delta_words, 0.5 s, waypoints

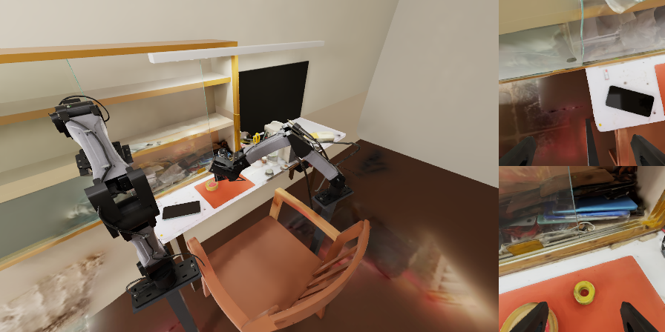R -135 613 809, -35 51 79, 92 3 39, 70. L -446 383 521, -25 88 41, 86 0 51, 90. Camera 689, 0 58 81, 100 0 0

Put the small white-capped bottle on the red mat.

R right 145 down 4 away 123 tipaway 2 cw 37 tipleft 2 close 32 L right 0 tipaway 0 open 1
